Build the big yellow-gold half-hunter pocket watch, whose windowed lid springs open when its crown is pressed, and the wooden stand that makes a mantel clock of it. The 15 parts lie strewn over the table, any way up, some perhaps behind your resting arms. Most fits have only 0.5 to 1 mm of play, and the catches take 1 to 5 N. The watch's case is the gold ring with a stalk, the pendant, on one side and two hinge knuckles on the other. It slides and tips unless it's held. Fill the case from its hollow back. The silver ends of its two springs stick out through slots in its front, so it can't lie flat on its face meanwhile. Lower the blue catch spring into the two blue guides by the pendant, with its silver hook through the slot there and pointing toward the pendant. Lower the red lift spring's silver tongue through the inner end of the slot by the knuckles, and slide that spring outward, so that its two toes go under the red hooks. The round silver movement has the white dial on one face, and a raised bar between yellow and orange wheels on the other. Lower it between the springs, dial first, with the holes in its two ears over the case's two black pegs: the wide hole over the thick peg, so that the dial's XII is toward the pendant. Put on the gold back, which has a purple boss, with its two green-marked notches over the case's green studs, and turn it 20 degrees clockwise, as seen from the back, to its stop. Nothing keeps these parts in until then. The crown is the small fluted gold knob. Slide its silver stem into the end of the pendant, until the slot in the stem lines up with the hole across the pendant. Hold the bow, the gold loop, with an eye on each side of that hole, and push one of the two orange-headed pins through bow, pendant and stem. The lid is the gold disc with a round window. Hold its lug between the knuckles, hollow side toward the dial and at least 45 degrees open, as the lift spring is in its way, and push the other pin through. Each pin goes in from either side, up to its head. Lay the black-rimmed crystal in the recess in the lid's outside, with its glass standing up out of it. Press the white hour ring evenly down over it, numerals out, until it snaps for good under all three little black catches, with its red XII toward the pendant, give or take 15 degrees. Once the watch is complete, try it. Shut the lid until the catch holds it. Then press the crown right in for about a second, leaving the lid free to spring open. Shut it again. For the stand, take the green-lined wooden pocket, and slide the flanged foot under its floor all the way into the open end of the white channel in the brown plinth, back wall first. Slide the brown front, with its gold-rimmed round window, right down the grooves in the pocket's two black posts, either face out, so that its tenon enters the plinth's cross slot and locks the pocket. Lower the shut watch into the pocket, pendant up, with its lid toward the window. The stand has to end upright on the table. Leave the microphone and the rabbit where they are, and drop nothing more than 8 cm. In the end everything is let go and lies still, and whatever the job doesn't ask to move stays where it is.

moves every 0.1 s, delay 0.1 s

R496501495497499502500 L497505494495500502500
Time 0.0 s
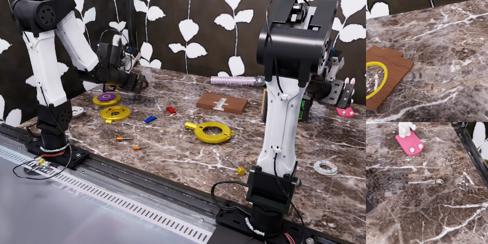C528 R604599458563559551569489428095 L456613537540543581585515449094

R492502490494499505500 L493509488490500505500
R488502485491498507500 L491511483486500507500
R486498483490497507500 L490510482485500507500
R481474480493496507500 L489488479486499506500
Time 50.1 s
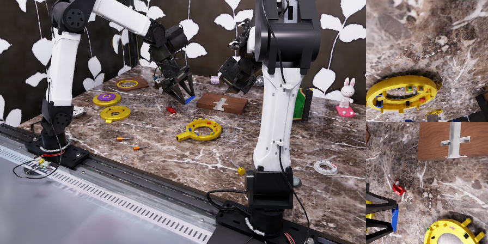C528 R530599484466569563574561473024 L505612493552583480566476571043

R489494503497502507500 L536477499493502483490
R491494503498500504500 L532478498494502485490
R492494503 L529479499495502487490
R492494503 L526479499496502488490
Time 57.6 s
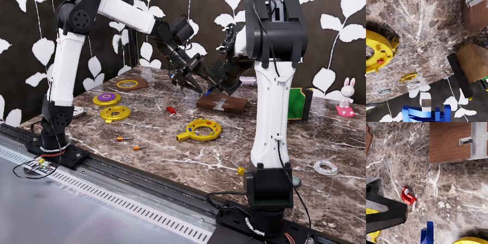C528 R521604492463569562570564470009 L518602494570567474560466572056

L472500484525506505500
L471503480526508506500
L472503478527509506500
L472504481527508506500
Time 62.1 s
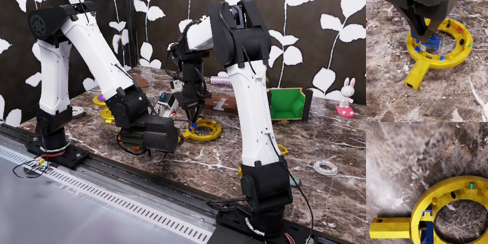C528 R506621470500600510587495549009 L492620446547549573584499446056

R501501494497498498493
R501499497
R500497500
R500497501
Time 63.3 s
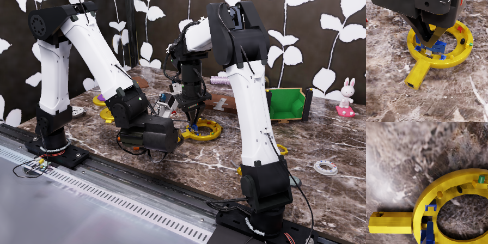C528 R506622468502600506586495551009 L492620446547549573584500446056

R502508502497501501493
R502506501
R501503499
R501502499
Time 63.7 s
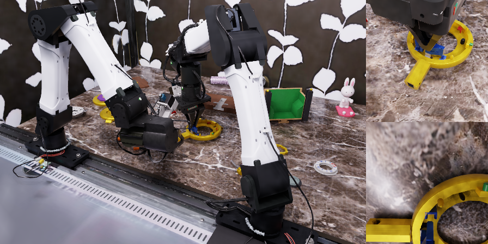C528 R506624468503600505586495551009 L492620446547549573584500446056

R501502499
R501502499
R501502499
R501502499
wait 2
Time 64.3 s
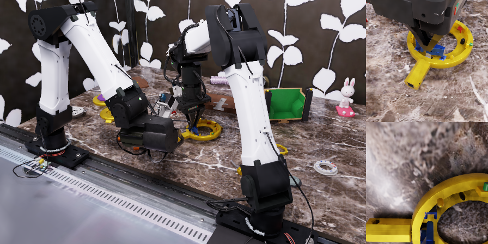C528 R506624468502600504586496551009 L492620446547549573584500446056

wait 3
R500501500
R500503500
R500504500
R500505500
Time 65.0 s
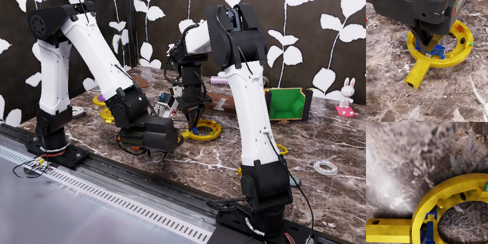C528 R506624468502600503586497551009 L492620446547549573584500446056

R500505501499500500493
R500506501
R500506501
R500505502
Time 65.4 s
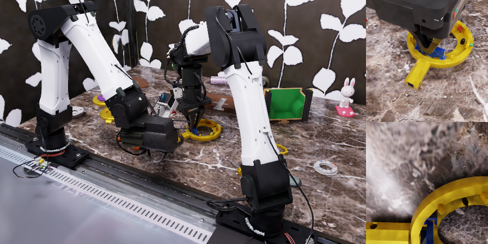C528 R506626468502600502586497551009 L492620446547549573584500446056

R500504501
R500504501
R500503501
hold
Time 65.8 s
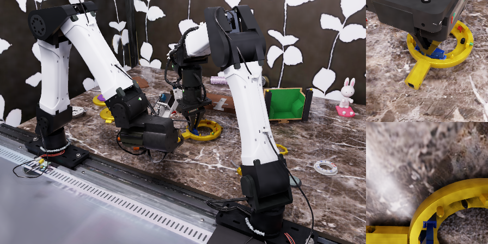C528 R507626468502600502586498551009 L492620446547549573584500446056

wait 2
R500501500500500500514
R500501500500500500514
R500501500500500500512
hold
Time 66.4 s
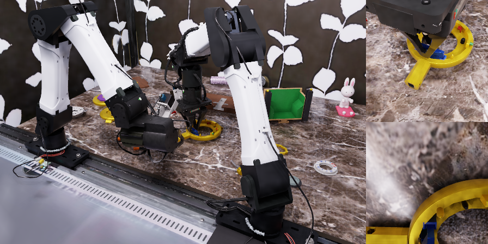C528 R507627468502600502586498551021 L492620446547549573584500446056

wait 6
R500497500 L491502505495495499500
R500494500501500500500 L482504509490490497500
R500489500502500501500 L472504517486485496500
R500484500503500501500 L466503522484482495500
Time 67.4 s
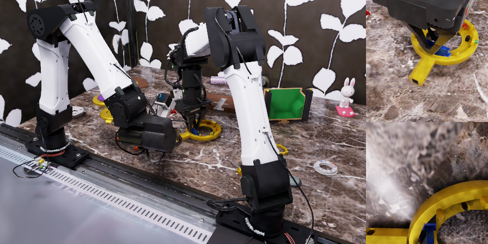C528 R506627469502600502586498551021 L490621447545552572586495449056

R500477500505500502500 L463502526483480494500
R499471500507500502500 L462503526483479495500
R499471500507500502500 L461504524483480495500
R499474501506500502500 L461505523483480496500
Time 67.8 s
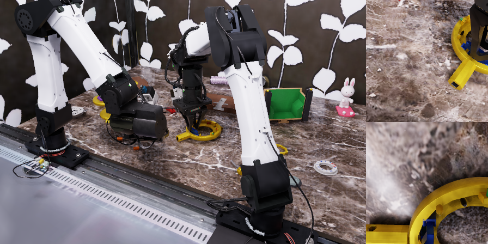C528 R507625468501600503586497551021 L479620454536561570593482468056

R499481500505500501500 L460505523483480496528
R500486499503500501500 L461504522483481497528
R500486499503500501500 L461505521483481498514
R499485500503500501500 L460506520482482498500
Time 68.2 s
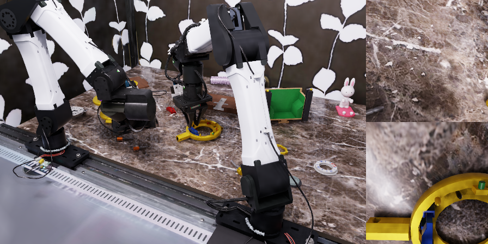C528 R507623468500600505586497551021 L468620462528571565595471491083

R499486500503500501500 L460507519482483499500
R499490500 L460507518482484499500
R500496499 L463506516481486499500
L464507515481487499500
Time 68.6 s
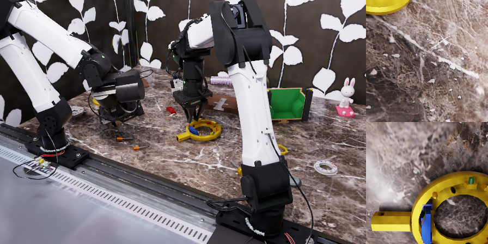C528 R506619469499600509586496550021 L457620470520580557592465516083

R500502498 L465507513480489499500
R500502499 L467507511480491498500
L469506511480492497500
L472505511480493496500
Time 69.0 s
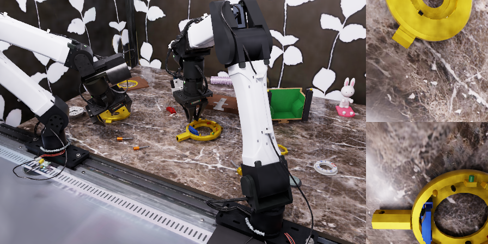C528 R506619469499600508586496550021 L445620478515588545584464541083

L473504512480493495500
L475503513481493493500
L476500515482492492500
L478496518484491491500
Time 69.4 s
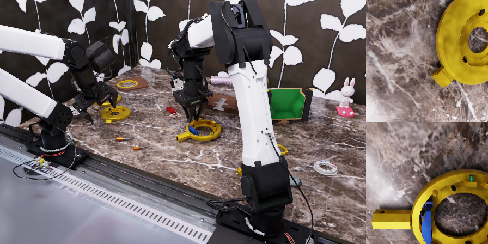C528 R506619469499600508586496550021 L433622485512594532571469563083

L485493517487493491500
L490493514491496491500
L492493512493497492500
L491493512493496493500
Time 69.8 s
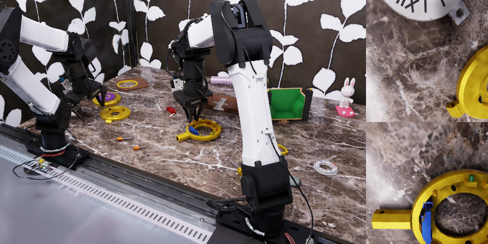C528 R506619469499600508586496550021 L425622489514597519559476577083

L489492515493494494500
L489493514493493495500
L488494513493492495500
L487495513493492495500
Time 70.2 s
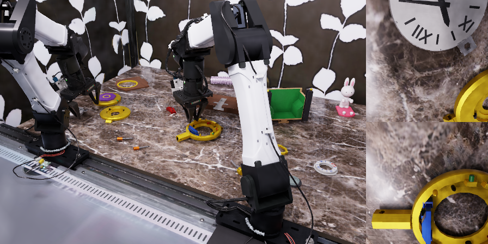C528 R506619469499600508586496550021 L420622493515598513550481584083

L486495513492491495500
L486495513492491495500
L486495513492491495500
L486495512491491494500
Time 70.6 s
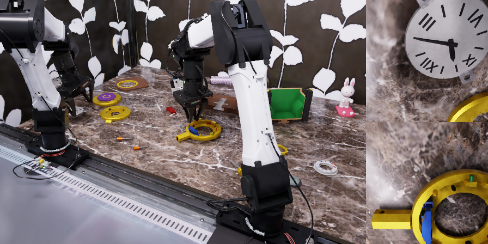C528 R506619469499600508586496550021 L414621497517598507540487591083

L484495513491491494500
L484496514492491494500
L485496514493492495500
L492497509495495496500
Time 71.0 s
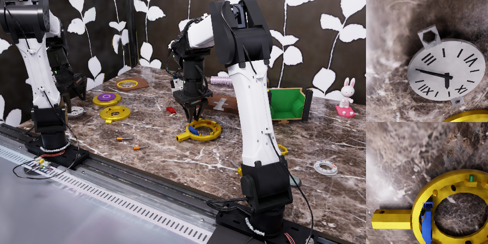C528 R506619469499600508586496550021 L408621502520598501529493595083

L494497507496496496500
L494497505496496496500
L493497506496495496500
L493498507496495497500
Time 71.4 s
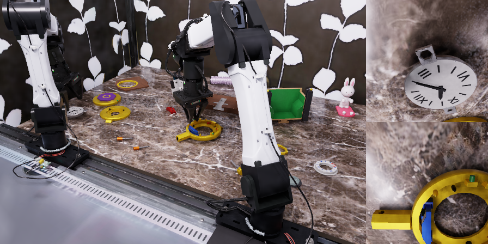C528 R507619469499600508586496550021 L405621504521598498524496597083

L494498507496496497500
L494498507496496496500
L493498506496495496500
L496498504497496497500
